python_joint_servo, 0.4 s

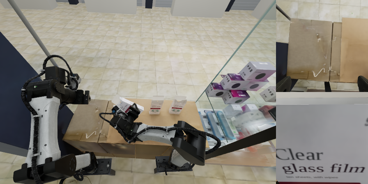R joints 64 91 50 -2 64 -17, 293 11 168, 95 -12 -29, 18 -56 81, 81. L joints 12 78 98 -83 7 11, 281 279 305, 47 -2 -88, -3 -100 1, 94. Camera -73 -13 803, 62 -3 -78, -3 -100 1
right.servo_j([1.120, 1.590, 0.870, -0.037, 1.124, -0.302])
right.gripper.move(0.081)
left.servo_j([0.205, 1.354, 1.710, -1.453, 0.118, 0.200])
left.gripper.move(0.094)

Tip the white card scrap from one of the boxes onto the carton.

right.servo_j([1.176, 1.805, 1.113, -0.181, 1.249, -0.246])
right.gripper.move(0.079)
